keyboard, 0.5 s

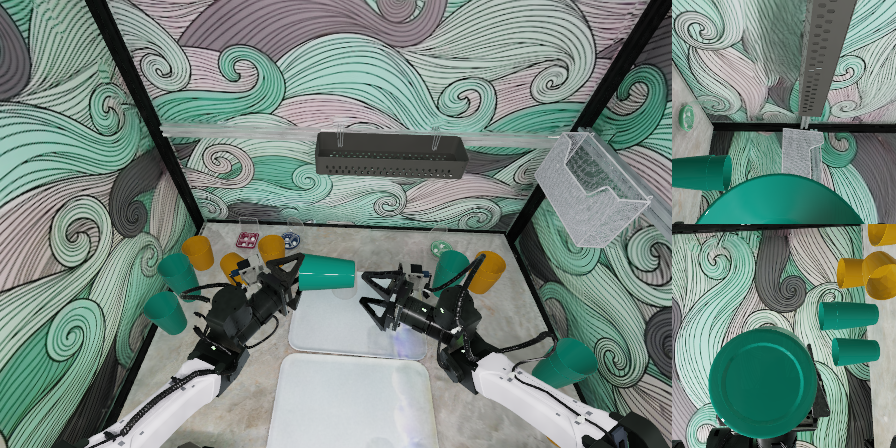R 70 585 365, -86 2 51, 2 100 -2, 93. L -74 573 409, 61 0 79, 0 -100 -1, 81. Camera 852, 1 72 69, 100 -1 0

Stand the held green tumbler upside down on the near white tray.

L> x40
